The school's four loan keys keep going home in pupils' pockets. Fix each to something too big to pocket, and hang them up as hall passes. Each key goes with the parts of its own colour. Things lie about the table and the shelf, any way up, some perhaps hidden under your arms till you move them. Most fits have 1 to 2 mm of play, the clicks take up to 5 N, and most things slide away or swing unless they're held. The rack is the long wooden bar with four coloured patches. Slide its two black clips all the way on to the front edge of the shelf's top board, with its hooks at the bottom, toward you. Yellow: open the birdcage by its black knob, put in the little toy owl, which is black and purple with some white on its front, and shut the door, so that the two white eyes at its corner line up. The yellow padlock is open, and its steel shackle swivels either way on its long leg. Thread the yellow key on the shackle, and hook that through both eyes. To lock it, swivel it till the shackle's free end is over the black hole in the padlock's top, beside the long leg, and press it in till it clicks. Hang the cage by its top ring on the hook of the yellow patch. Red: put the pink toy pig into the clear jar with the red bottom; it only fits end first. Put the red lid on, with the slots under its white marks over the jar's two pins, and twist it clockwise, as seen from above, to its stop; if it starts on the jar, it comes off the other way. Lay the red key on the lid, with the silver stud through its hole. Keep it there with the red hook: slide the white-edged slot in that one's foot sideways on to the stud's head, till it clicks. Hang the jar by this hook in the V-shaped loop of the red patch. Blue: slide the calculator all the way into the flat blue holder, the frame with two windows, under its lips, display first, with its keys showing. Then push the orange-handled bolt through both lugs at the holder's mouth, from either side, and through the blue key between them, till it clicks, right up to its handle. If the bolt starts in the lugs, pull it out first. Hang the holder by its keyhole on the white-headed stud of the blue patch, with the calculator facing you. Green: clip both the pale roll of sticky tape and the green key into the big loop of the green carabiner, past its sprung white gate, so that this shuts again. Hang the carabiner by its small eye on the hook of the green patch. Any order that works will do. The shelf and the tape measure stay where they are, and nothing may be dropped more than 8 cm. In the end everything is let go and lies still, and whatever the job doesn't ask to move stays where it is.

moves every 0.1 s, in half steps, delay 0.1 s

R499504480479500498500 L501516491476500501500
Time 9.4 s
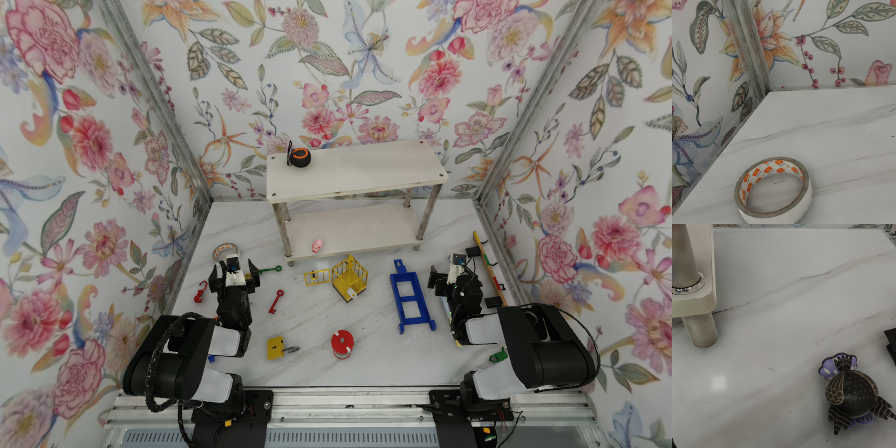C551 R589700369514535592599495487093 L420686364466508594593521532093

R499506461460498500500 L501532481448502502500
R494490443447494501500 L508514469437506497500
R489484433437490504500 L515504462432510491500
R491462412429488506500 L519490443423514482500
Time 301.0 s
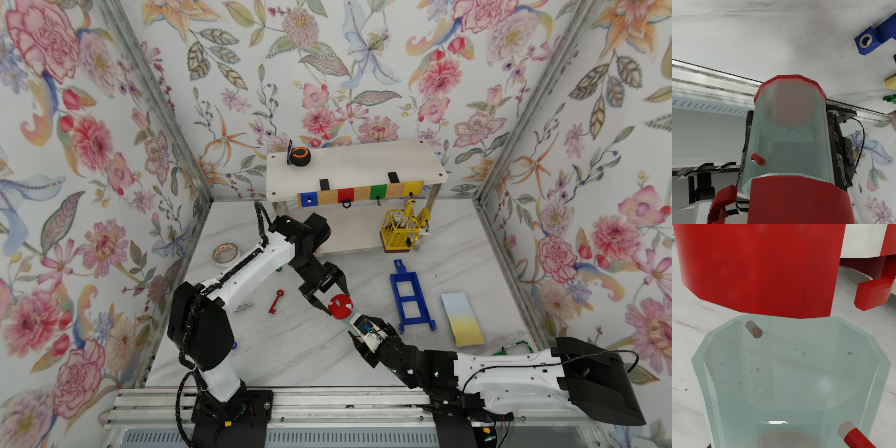C551 R511688320441539571569479569052 L500673324554576464572481566061

L456508531557526516490
L457506529555528515490
L463520531547534517490
L466538533537536520490
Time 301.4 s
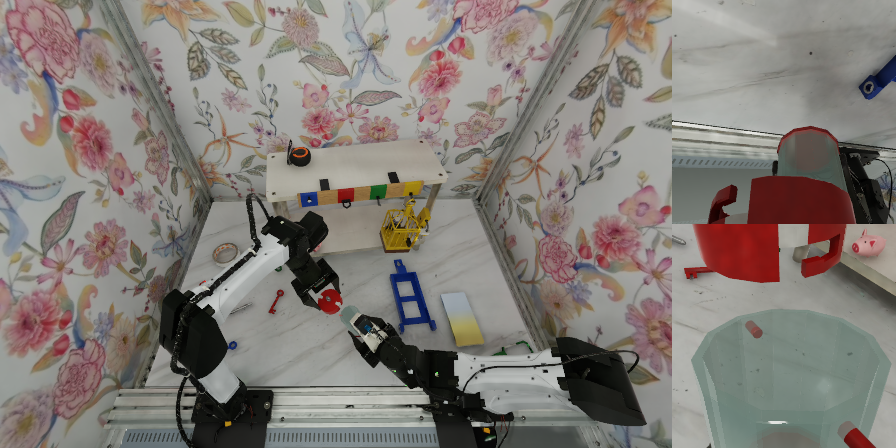C551 R511688320441539571569479569052 L494675328543587478580474553061

L468554534529542522490
L471568533523546523490
L467586531515550524490
L462594528509554525490
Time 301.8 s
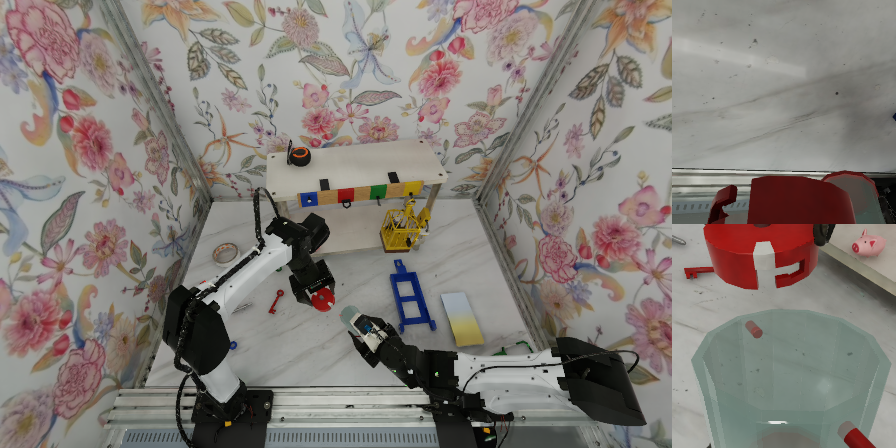C551 R511688320441539571569479569052 L489682332530594482591478536061

L460596521502558523490
L457598515497558522490
L457594507492552519490
L457588503489548517490
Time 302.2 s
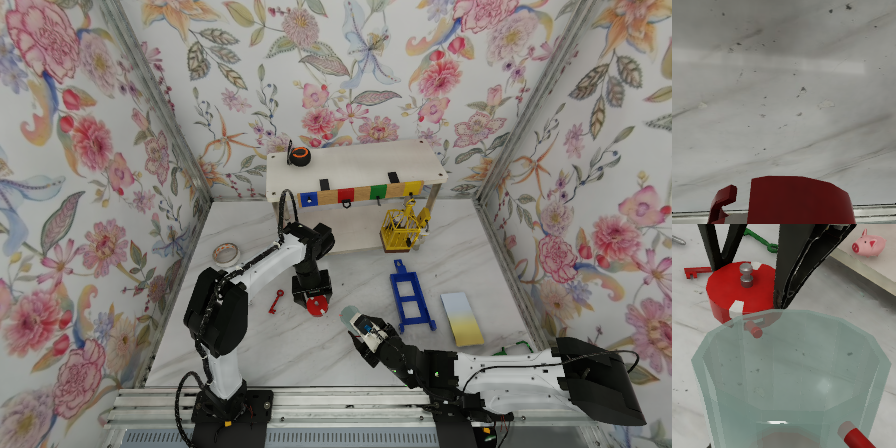C551 R511688320441539571569479569052 L484697334513596474599490513061

L464580500488540514490
L469576496488532511490
L474572492492522509490
L478568493494516506490
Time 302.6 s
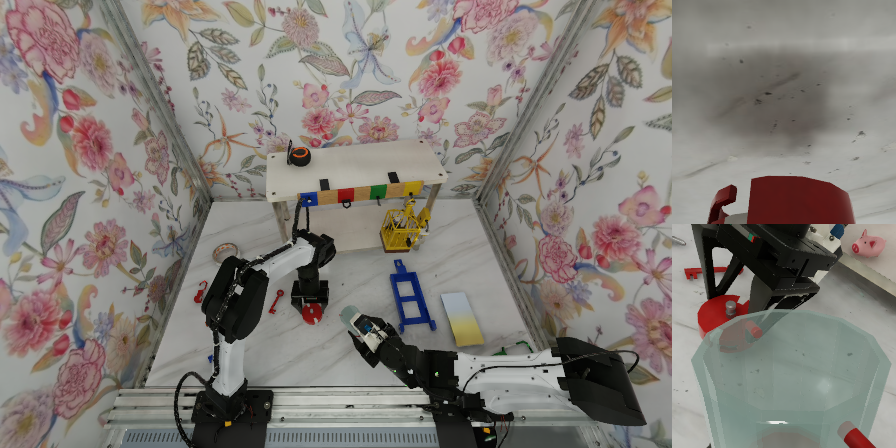C551 R511688320441539571569479569052 L480709334502594465600497497061

L485548497498510503490
L491528503502508501490
L492514504502506501490
L492508502502506501490
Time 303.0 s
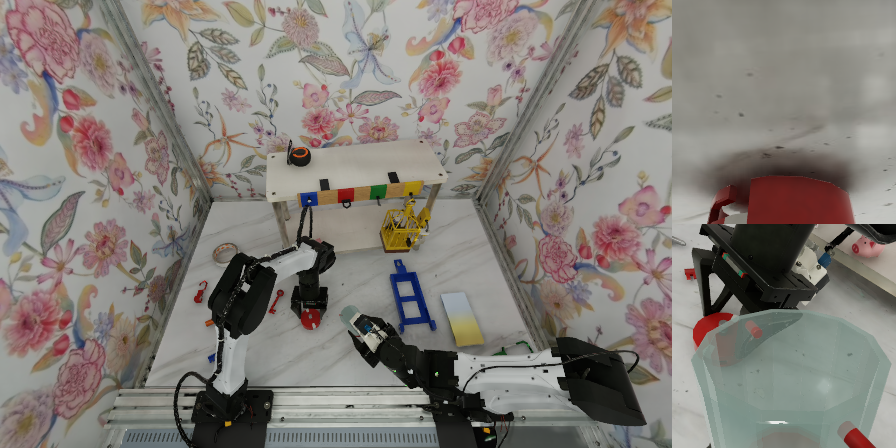C551 R511688320441539571569479569052 L479715333499593463600498494061

L489508498
L489508498
L491506496
L494502498
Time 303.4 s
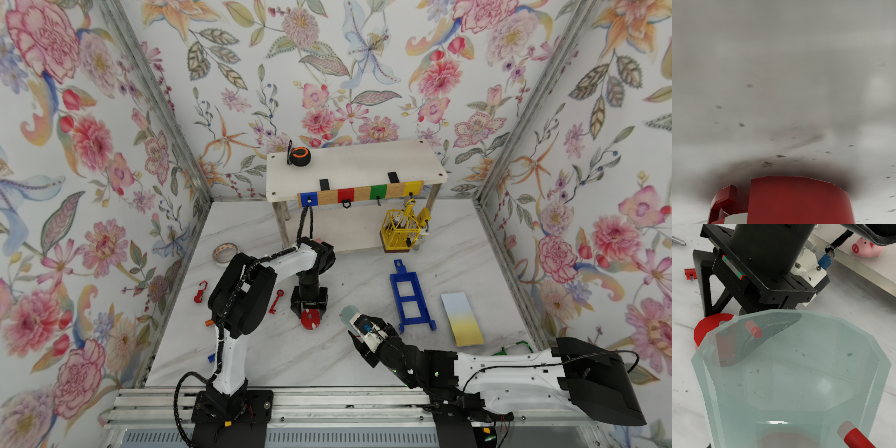C551 R511688320441539571569479569052 L478716333499593464600498492061

L494502498
L494504498
L494502498
L488498489494500506514
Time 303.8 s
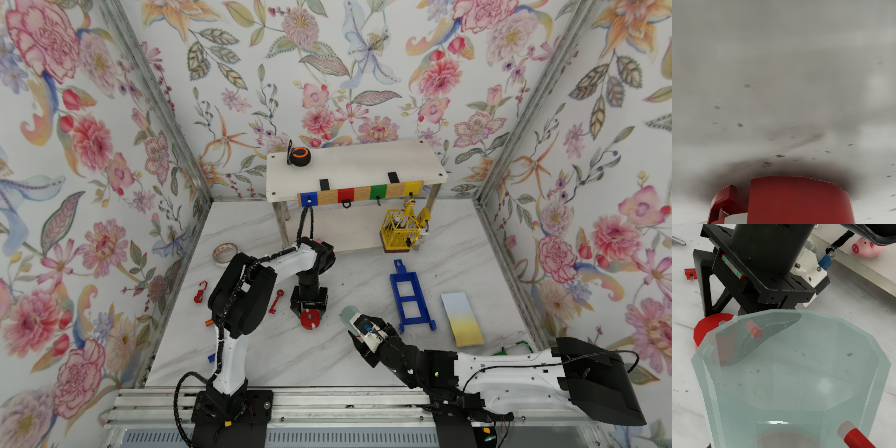C551 R511688320441539571569479569052 L478716333499593463600498491061

L481494478489502509514
L484474492492500509513
L493452510497500505500
L509440544514496500500
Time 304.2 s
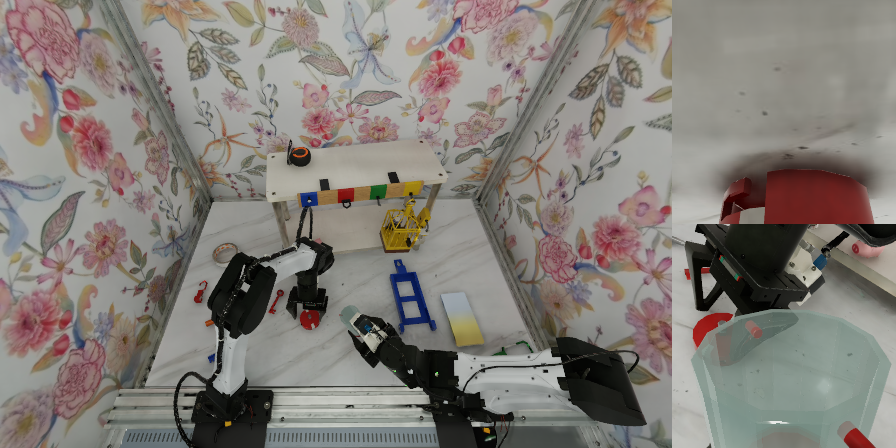C551 R511688320441539571569479569052 L476715332496592462600501491074

L521434574532494495500
L519436565549494494500
L515430553564494494500
L517414550583496490500
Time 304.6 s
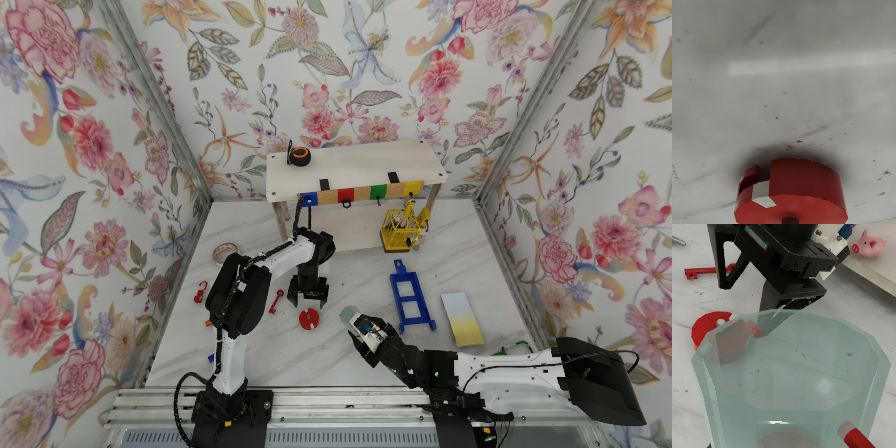C551 R511688320441539571569479569052 L477709340496597474600502491074

L523406552594498488500
L535408574602500484500
L541410597605500479500
L540422618601500478483
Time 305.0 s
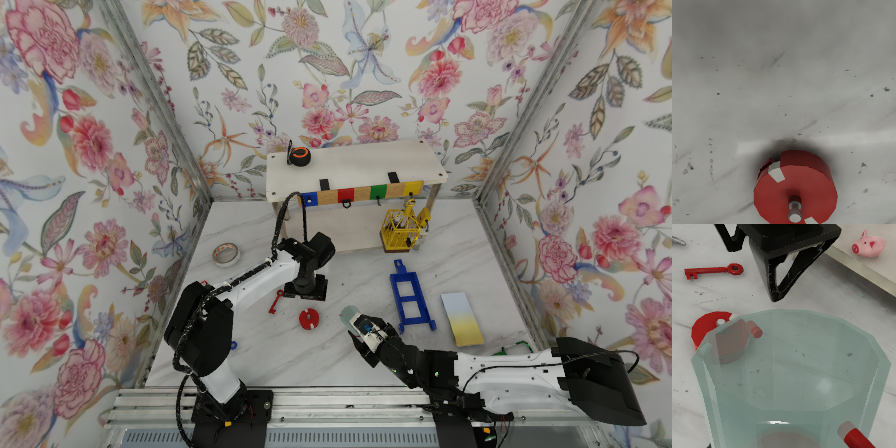C551 R511688320441539571569479569052 L477698343499599515599502489074

L537426628599498477483
L534438630590498480490
L529444627582500482500
L525446625574500482500
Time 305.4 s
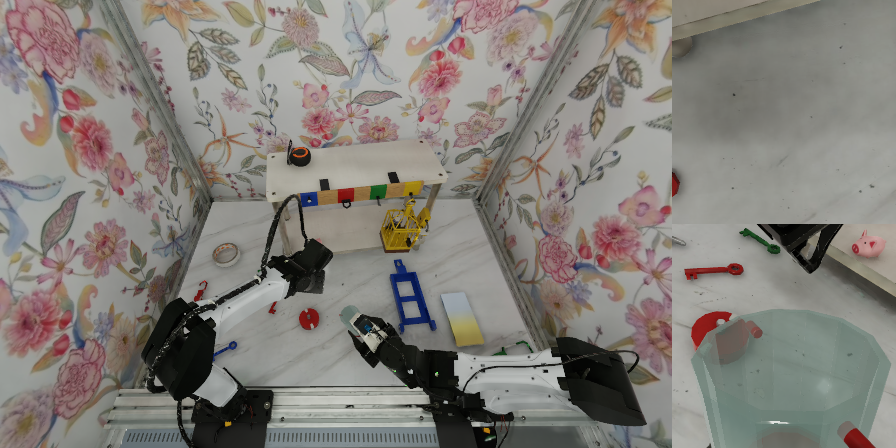C551 R511688320441539571569479569052 L478696356503587549599503489057

L523448621569500483500
L519456620565498485500
L519466616563498489500
L521462588551500488500
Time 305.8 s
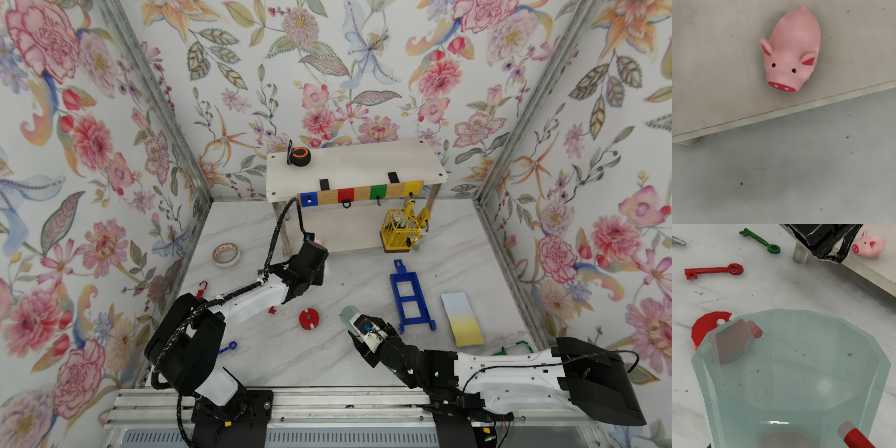C551 R511688320441539571569479569052 L478697369505573568599503490057

L522450565539500488500
L526434548533502486500
L524436540529500486500
L521444533523500487500
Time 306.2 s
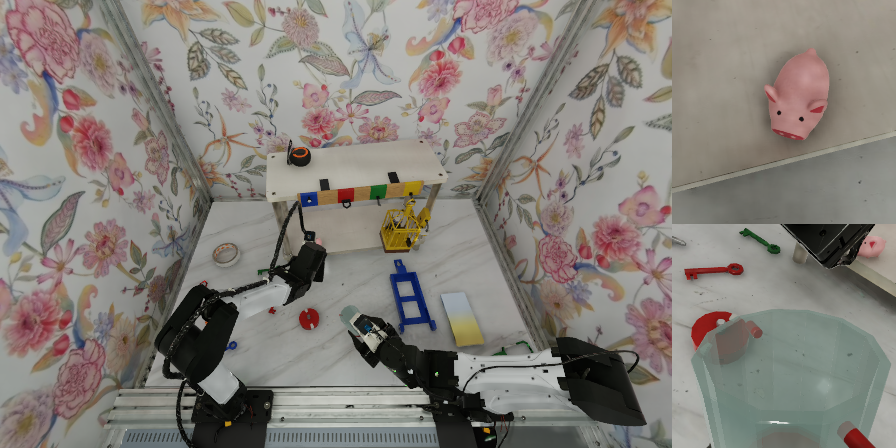C551 R511688320441539571569479569052 L478699374505566575599505489057

L519448529520500487500
L518454527519500489500
L516458523516500491500
L512464518513500492500
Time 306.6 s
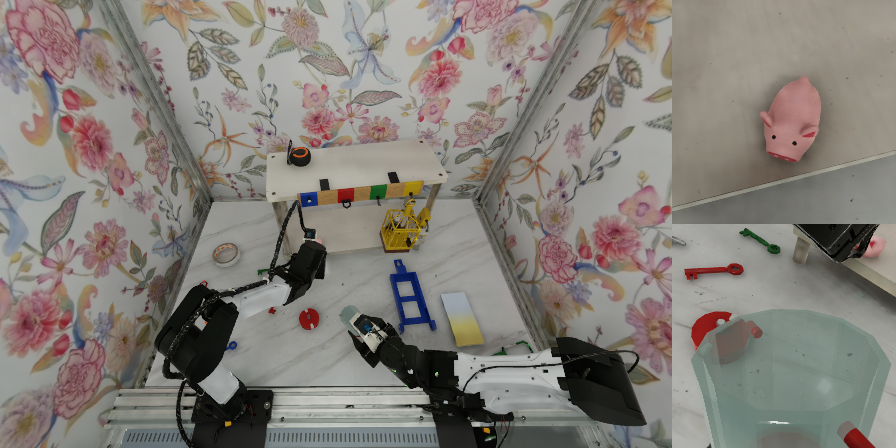C551 R511688320441539571569479569052 L479696377507561579599502490057

L509472511509500494500
L507480507505500496500
L503488502
L503492499
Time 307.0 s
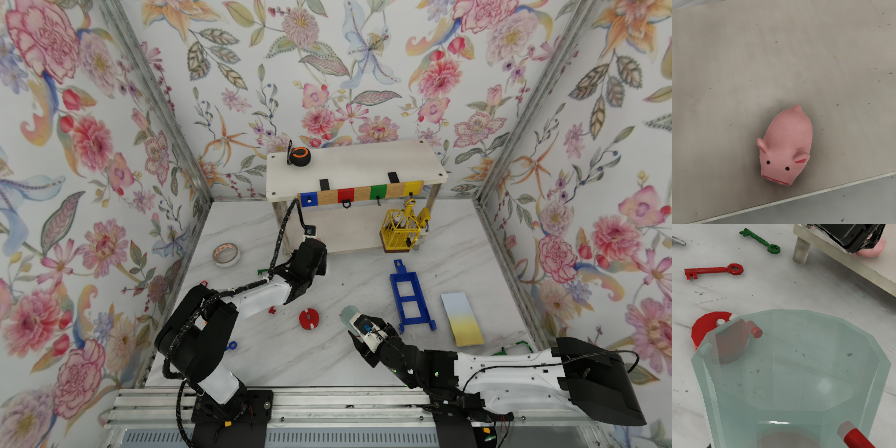C551 R511688320441539571569479569052 L480693379508558581599501490057

L501498498
L501500496
L501502496
hold
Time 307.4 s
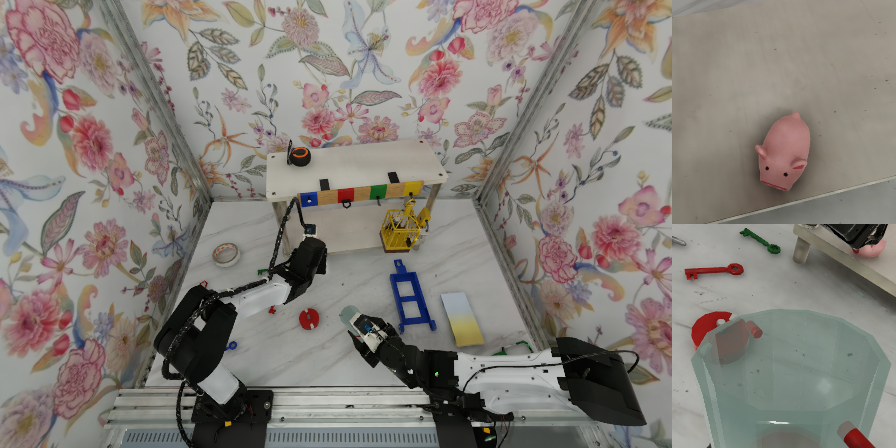C551 R511688320441539571569479569052 L480692379508558581599500490057

L499504497
L498504499
L498504499
L499506497
L499504497
L498504499
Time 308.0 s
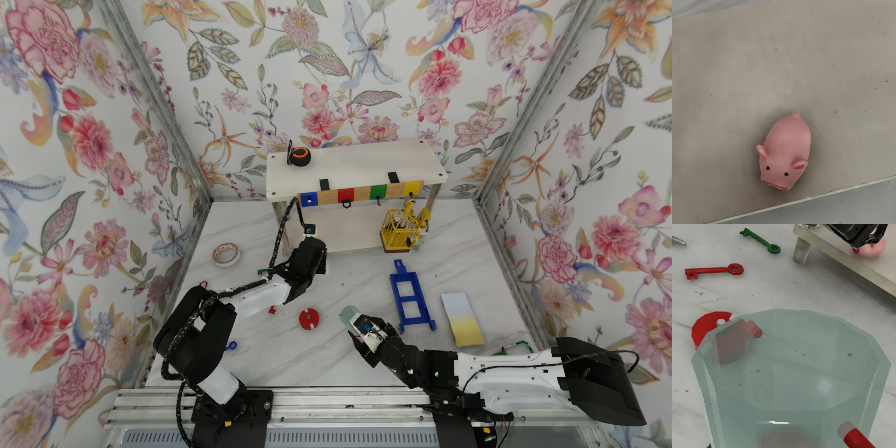C551 R511688320441539571569479569052 L480692379508558581600500490057

hold
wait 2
L507510519501504498500
L511520541504506498500
L512520539504506498500
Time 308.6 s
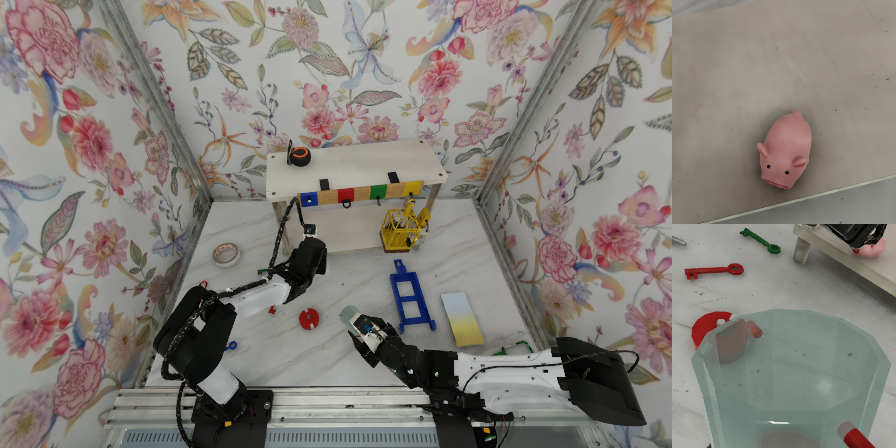C551 R511688320441539571569479569052 L480692379508558581600500490057

L512532544501506498500
L512532537500508500500
L511530541501508498500
L511524531501506498500
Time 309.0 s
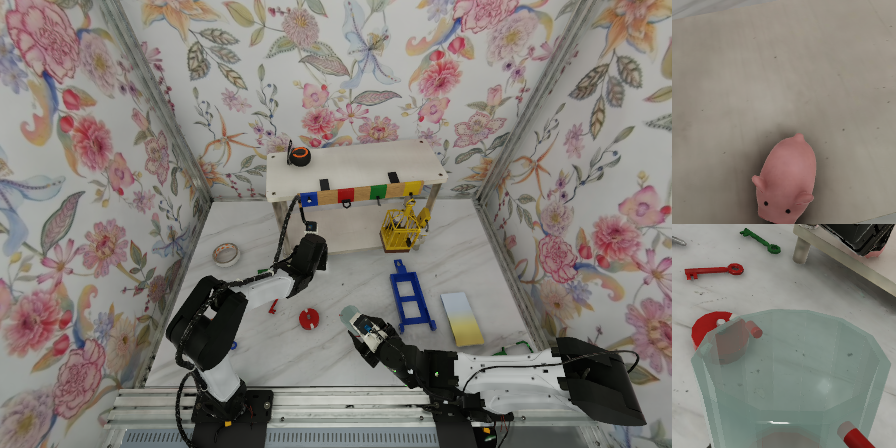C551 R511688320441539571569479569052 L480696385508558581599501490057

L509522525501506498500
L511518524501506498500
L509520525501506498500
L507522526
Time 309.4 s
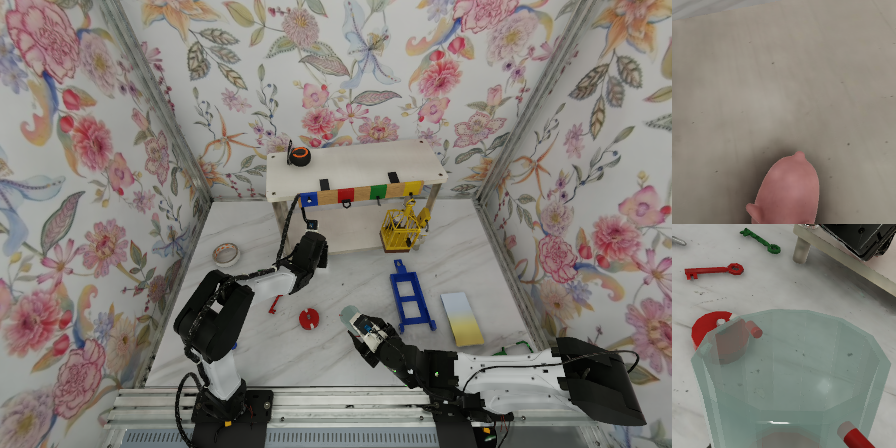C551 R511688320441539571569479569052 L481698388509558581599501489057

L506524523
L509524523
L509522523
L508518517
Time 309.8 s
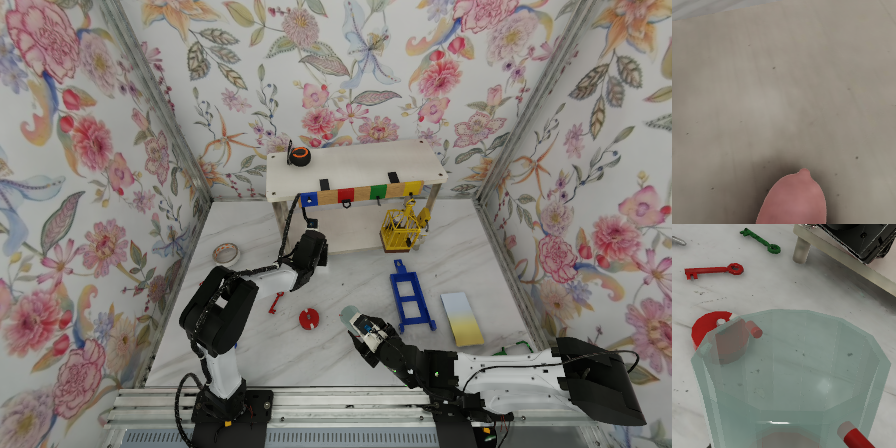C551 R511688320441539571569479569052 L481700390509558581599501489057

L507514512
L506512509
L506512509
L506512509
L507514507
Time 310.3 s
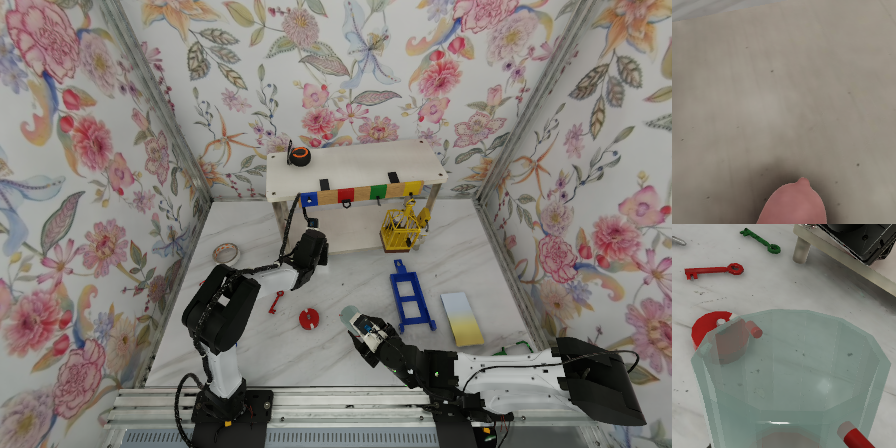C551 R511688320441539571569479569052 L481700391509558581599501488057

L506512506
L504508505
L503502502
hold
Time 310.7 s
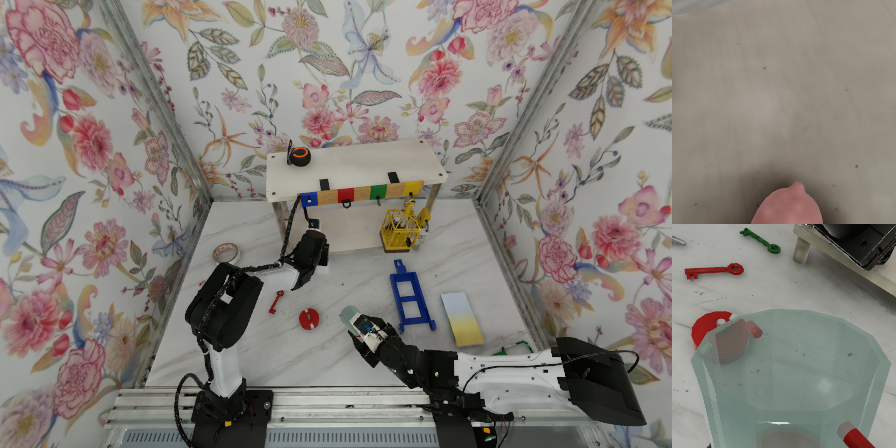C551 R511688320441539571569479569052 L482702392511558581599500487057

hold
hold
hold
L498500499498500499495
L498500499498500499495
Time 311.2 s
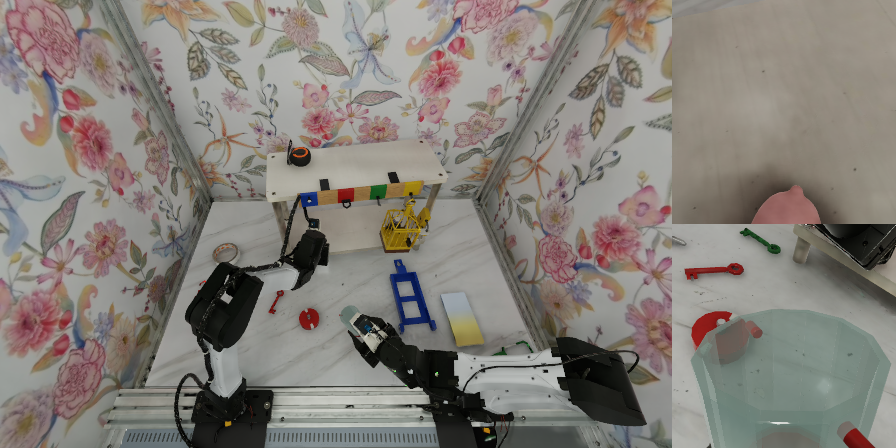C551 R511688320441539571569479569052 L482702392511558581599500487056

L498500499498500499493
L498500499499500502493
L498500499499500502493
L498502499499498502493
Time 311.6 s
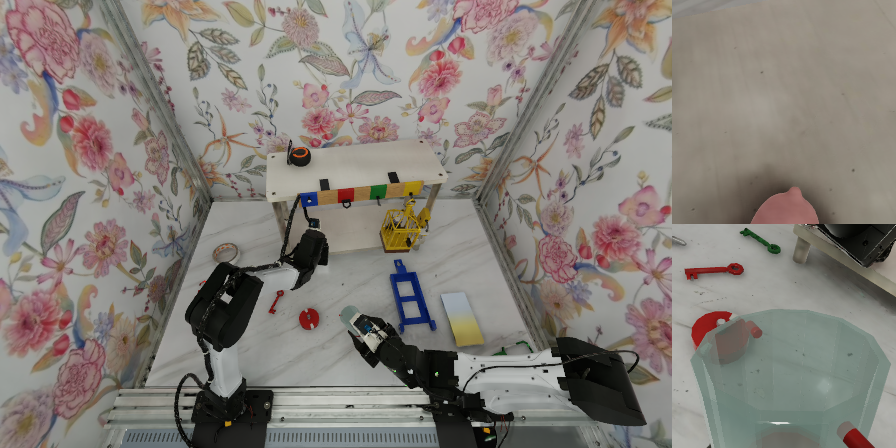C551 R511688320441539571569479569051 L482702392511558581599500486047

L497502498499498502493
L497504498499498502493
L497504498499500502493
L497502498499500502493
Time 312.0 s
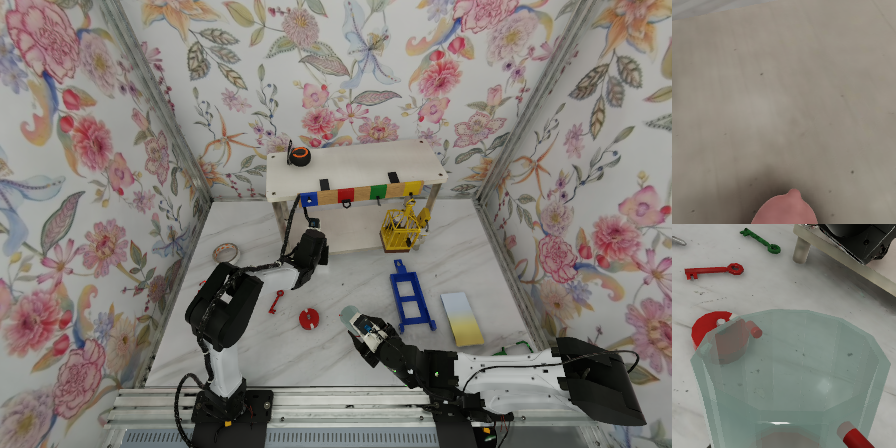C551 R511688320441539571569479569051 L482702393511558581599500486036

L497502498499498502493
L497502498499498502493
L498502499500500500493
L498500499500500500493
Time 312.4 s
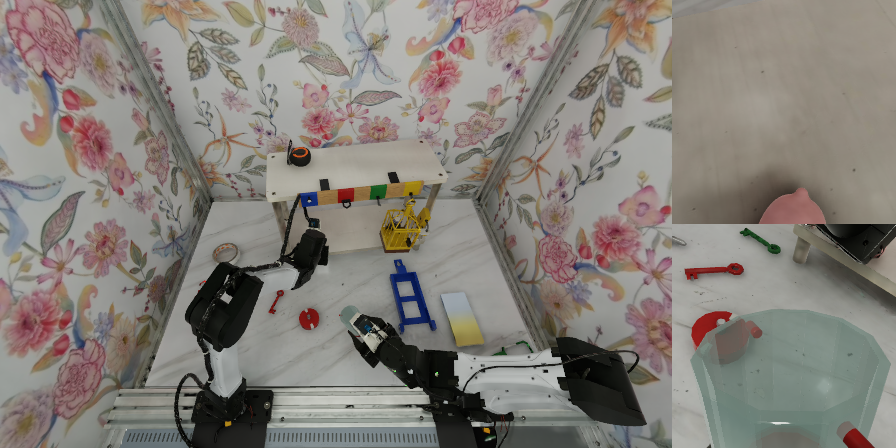C551 R511688320441539571569479569051 L482702392511558581599500486029

L498500499500500500493
L498500499500500500493
L498500499500500500495
L498500499500500500506
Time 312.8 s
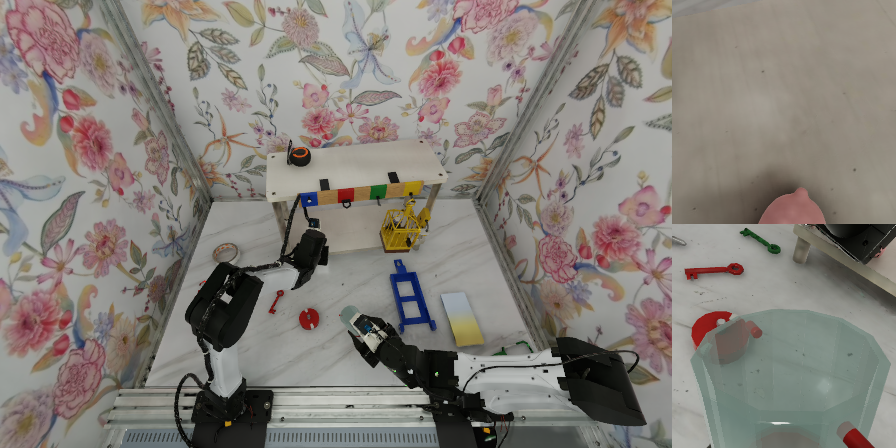C551 R511688320441539571569479569051 L482702392511558581599500486026

hold
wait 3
R504478462499502497490 L494490487496498502500
R508456426 L489478476493496503500
R499438393499496497490 L483476446486494503500
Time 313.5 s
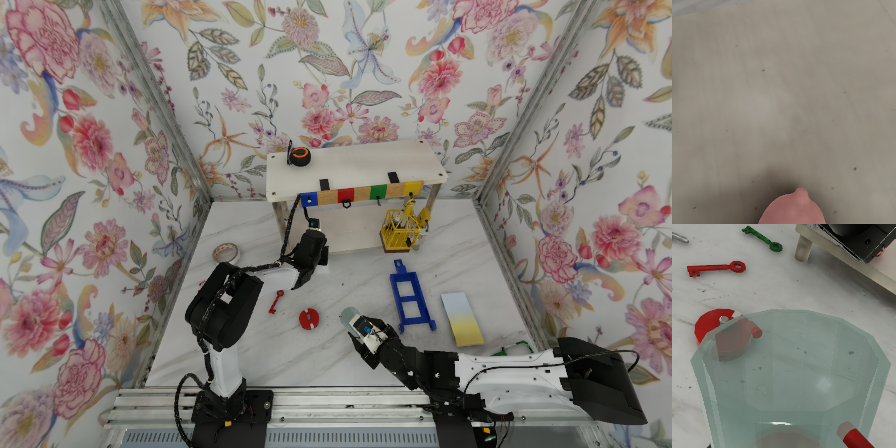C551 R510686316440539570568478571051 L481702392511559580599500487026

R499442393501494496490 L481476420481494499500
R497500428501488484490 L480484386465488491500
R495548461501480477490 L484500357449486486500
R487588494503472473490 L495496341437480475500
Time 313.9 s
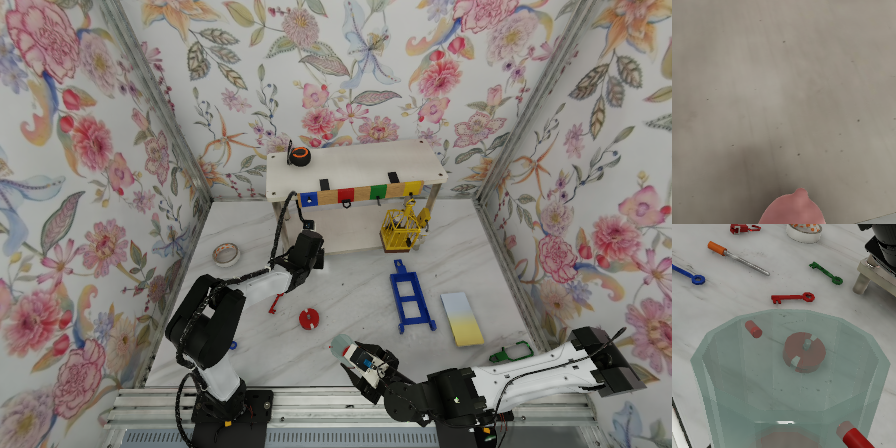C551 R505675297430538560558482579051 L478696382508565575600498490026

R476606501503460473490 L500494330427478469500
R461596493502450482490 L508488325420476461500
R447568482502442494490 L513474329418474457500
R441544477501442503490 L520466333419476456500
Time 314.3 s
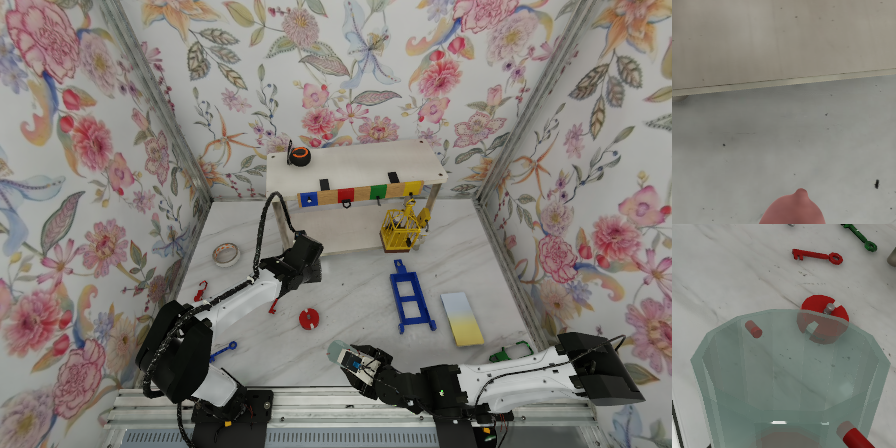C551 R503691299429549550543474586051 L478692360514583555598482502026

R442538483503442507490 L522466332417478455500
R456540495502452504490 L523474342414480455500
R469542503503460502490 L522476354413480454500
R478536507503468499490 L520482372413480454500
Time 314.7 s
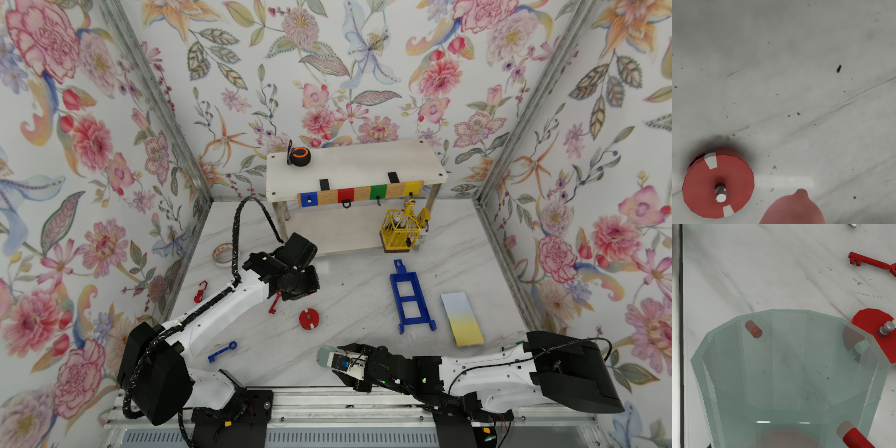C551 R497699301421551534523474594051 L481686340529592526591465521026

R482532512502472501490 L518482387413480454500
R488530518502476501490 L514486406416480456500
R488526526502480501490 L514490418418480457500
R490518529501484503490 L513498430422482462500
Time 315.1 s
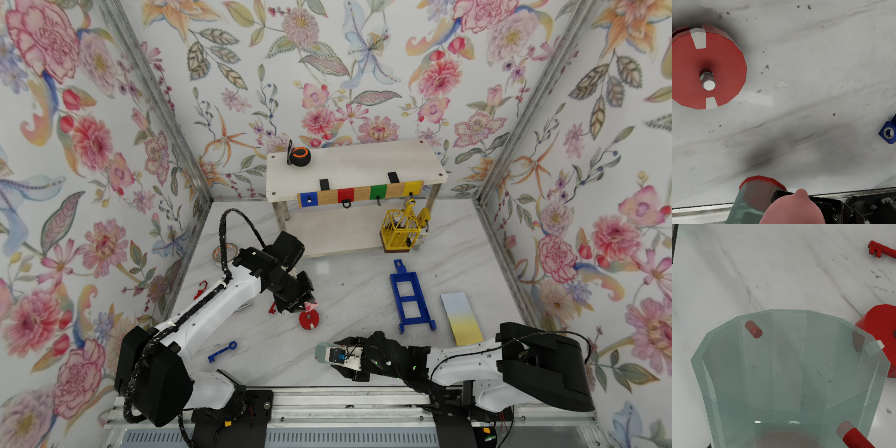C551 R496706305420554527514473595051 L482685328546589499580459544026

R486510532502486504490 L513504434424484466500
R486502536501490506490 L512510436429486470500
R487502537501492506490 L509510439434486473500
R491504539501494506490 L508512445437486475500
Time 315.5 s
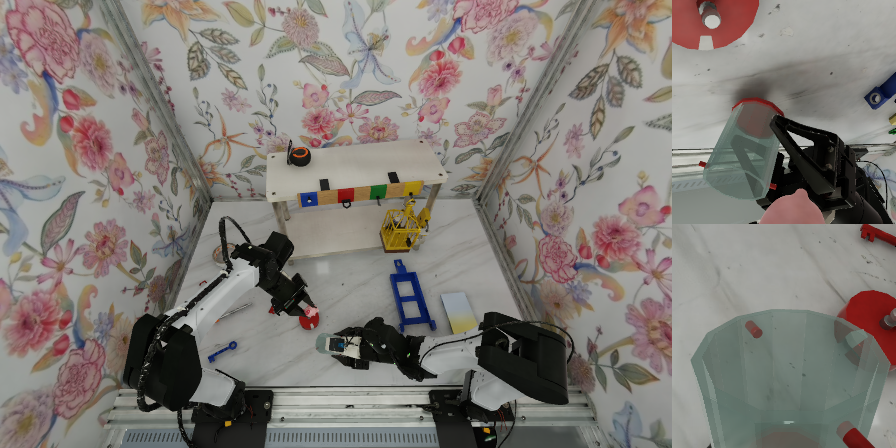C551 R496709313421555525512473596051 L482686324560578481569462561026

R492506541501494506490 L508514452442484476500
R492506541501494503490 L517524456447488482500
R494504542501494503490 L525534459453492483500
R492502523499492504490 L525522466464496488500
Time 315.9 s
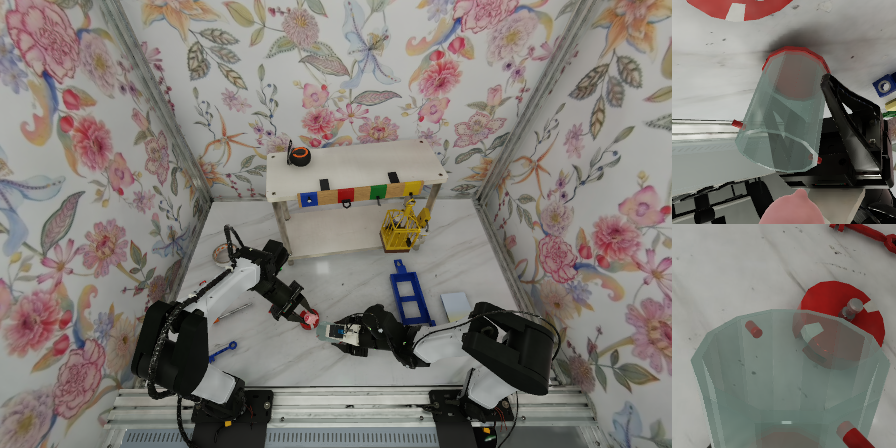C551 R496710321421555527514473595051 L482690321567568471562470572026

R495506504499492502490 L519510472472496491500
R496510488499492502490 L515496474478496493500
R496508485499492502490 L510494473478496493500
R496508488499492502490 L510494471477498494500
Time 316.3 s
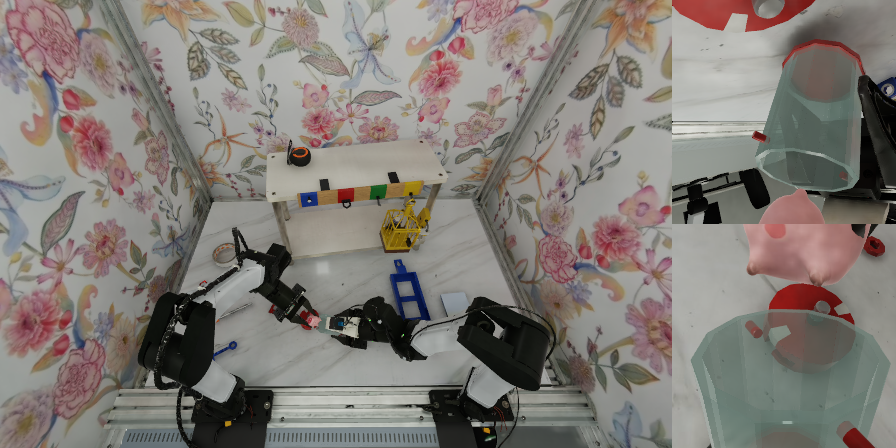C551 R496709325421554528514472595051 L484693321569566469561471574026

R497508486497494501490 L508494469477498494500
R498508489497494501490 L506494473479498496500
R498504492 L503498478482498498500
R500504493 L500498486488498499500
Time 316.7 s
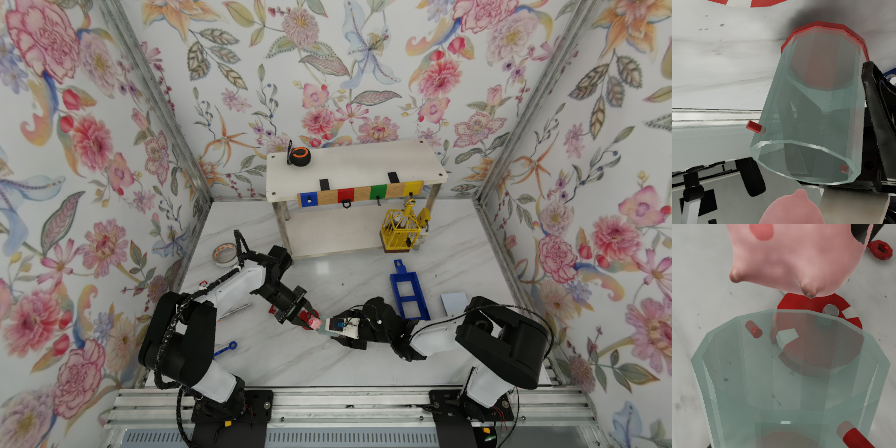C551 R495709324420554526512473595051 L485692319571562466560474576026

R502504497 L500498493
R502504497
R504504498
R504506498
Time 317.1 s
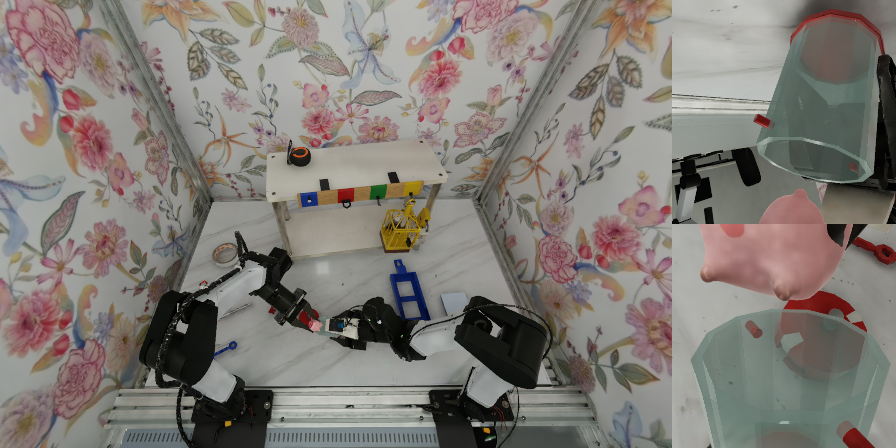C551 R495709324419553525511473596051 L485692317571560464559477578026

R504504498
R503504499
hold
hold
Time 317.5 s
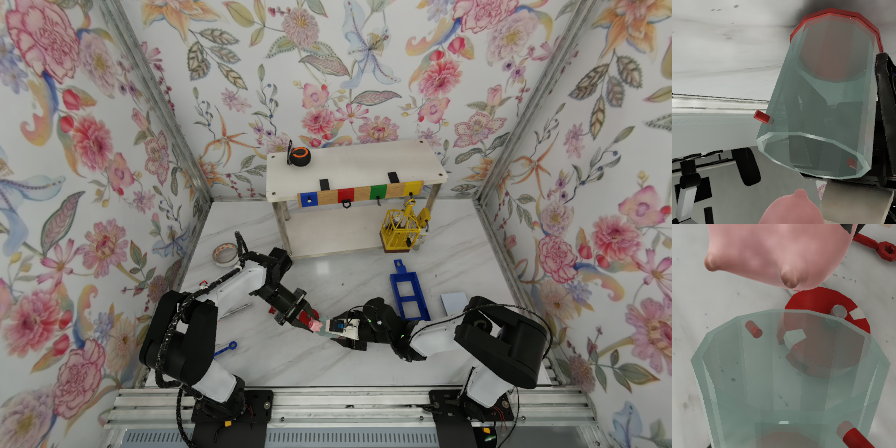C551 R495710323419554524511473596051 L485692317571560463559477578026

hold
L502506504
L506510506
L507512507504500501500
L509516508
L509518508
L506514506
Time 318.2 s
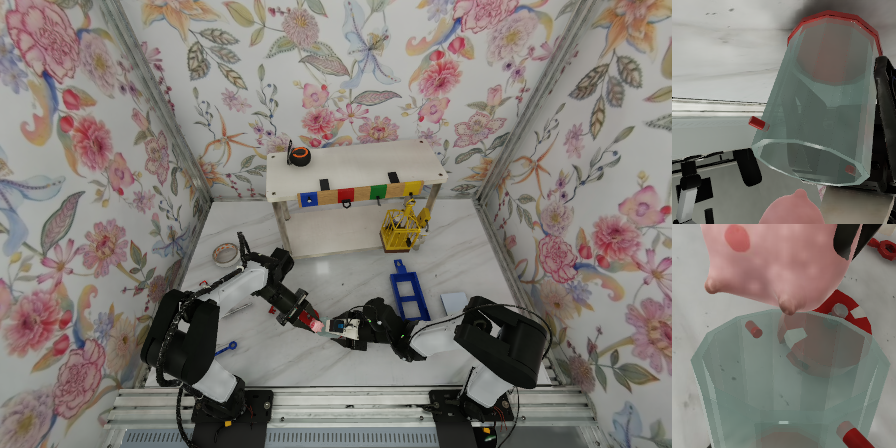C551 R495710323419554524511473596051 L486693317571560463559477577026

L503512507
L500508507
L500506507
L501506506
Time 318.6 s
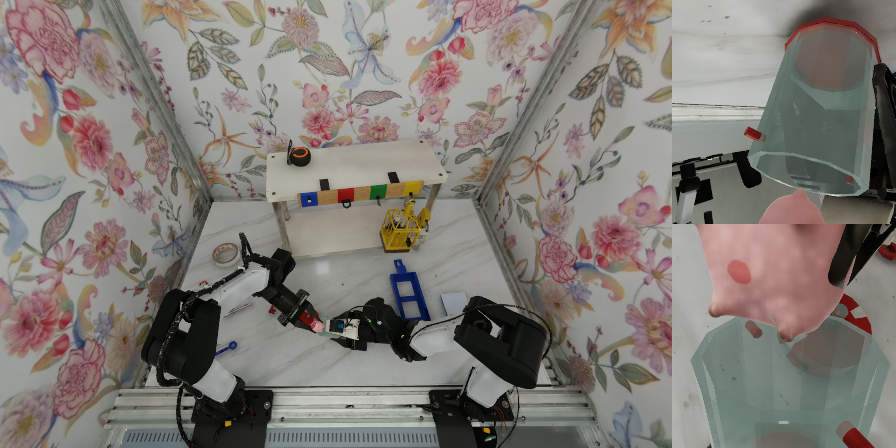C551 R495710323419554524511473596051 L487694318571560464559477577026

L501506506
L499506504
L499504502
hold
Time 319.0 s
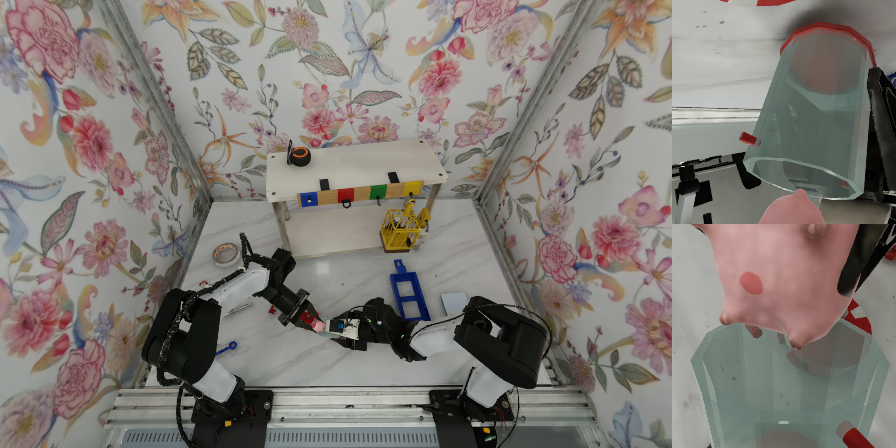C551 R495710323419554524511473596051 L487694318571560464559476577026

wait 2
L501506503
L504512505
L505512503
L506512502
